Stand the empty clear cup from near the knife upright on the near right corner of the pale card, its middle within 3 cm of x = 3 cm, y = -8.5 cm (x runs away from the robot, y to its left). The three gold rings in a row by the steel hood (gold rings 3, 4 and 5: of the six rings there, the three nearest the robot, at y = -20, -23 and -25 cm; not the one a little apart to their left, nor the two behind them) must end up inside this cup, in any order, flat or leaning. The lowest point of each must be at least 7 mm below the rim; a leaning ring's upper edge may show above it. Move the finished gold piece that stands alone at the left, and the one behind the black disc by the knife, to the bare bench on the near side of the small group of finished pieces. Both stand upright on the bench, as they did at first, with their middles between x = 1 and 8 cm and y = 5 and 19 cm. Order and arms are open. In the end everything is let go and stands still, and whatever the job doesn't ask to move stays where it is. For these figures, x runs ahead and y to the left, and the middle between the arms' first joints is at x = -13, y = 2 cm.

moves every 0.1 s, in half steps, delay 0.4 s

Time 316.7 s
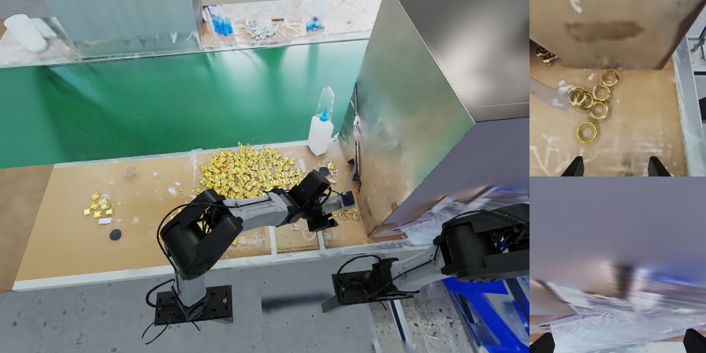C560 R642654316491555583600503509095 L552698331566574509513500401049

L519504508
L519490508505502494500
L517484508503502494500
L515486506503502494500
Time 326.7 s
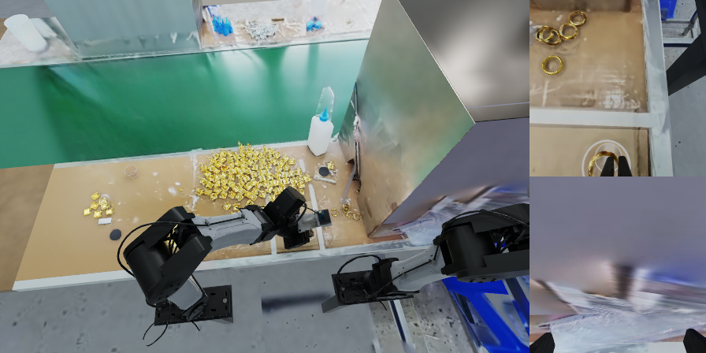C560 R642655316491555583600503509095 L531699317564576506512498401005

L500500500500500500505
hold
hold
hold
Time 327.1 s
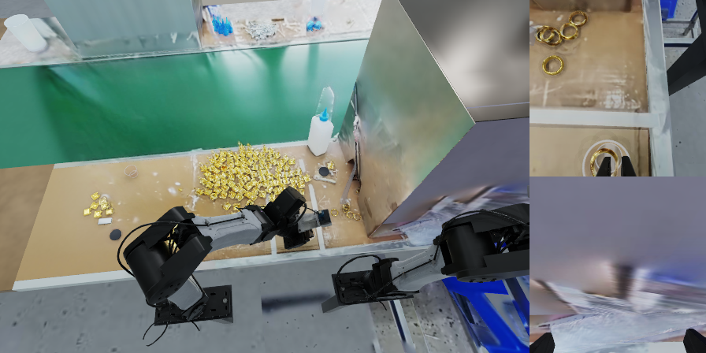C560 R642655316491555583600503509095 L530699317564576506513498401017

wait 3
L512486505
L521472510500500496500
L553470528501500490500
L582474541501498486500
L613492550500500484500
L633498554500500480500
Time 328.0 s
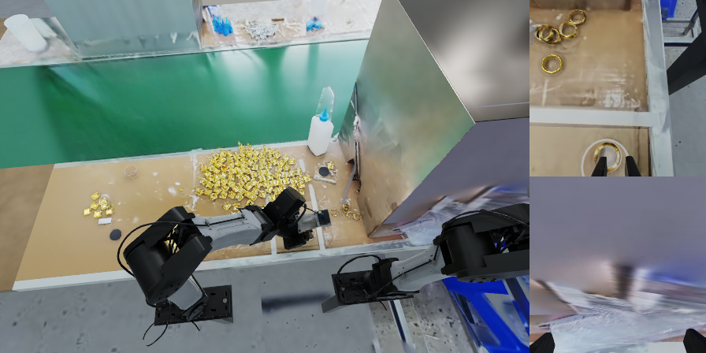C560 R642655316491555583600503509095 L531698317564576507513498401015

L636504559500498478500
L633506558501498476500
L602514543500498480500
L577522530500498486500
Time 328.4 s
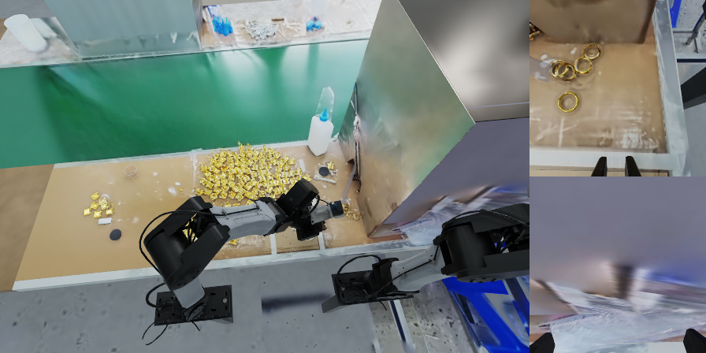C560 R642655316491555583600503509095 L545698325568573507512499401015

L549520515499498490500
L535516510499500492500
L525504507499500492500
L519494506499498494500
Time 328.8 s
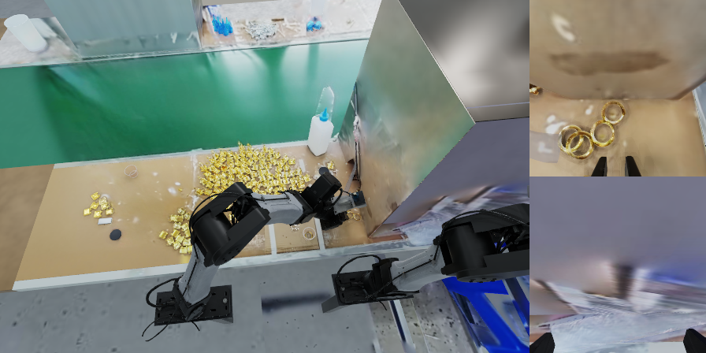C560 R642655316491555583600503509095 L562704333573568509512500401015

L516490504499498494500
L514492501
L514492501
L512492501
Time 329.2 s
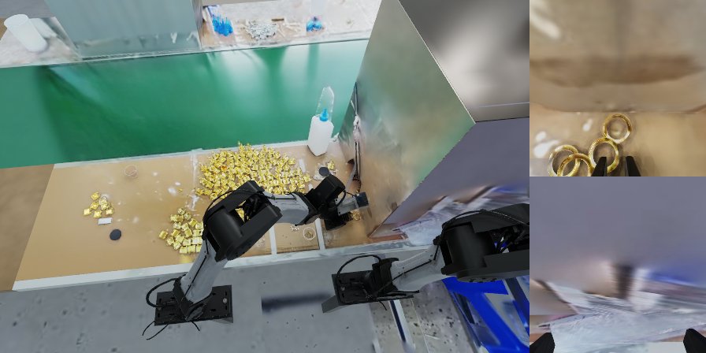C560 R642655316491555583600503509095 L564707334574567509512500401015

L510494501
L506498501
hold
hold
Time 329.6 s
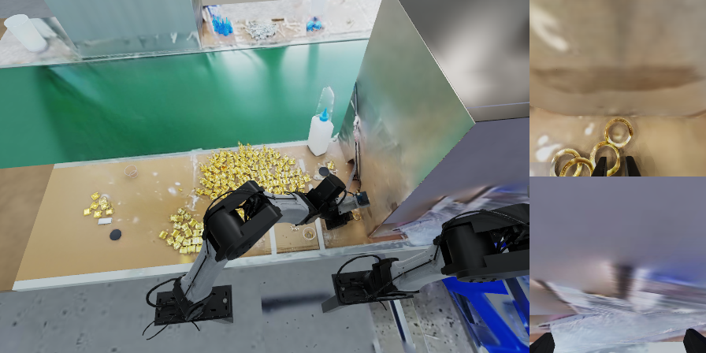C560 R642655316491555583600503509095 L565706334574566509513500401015

hold
hold
hold
L504502498
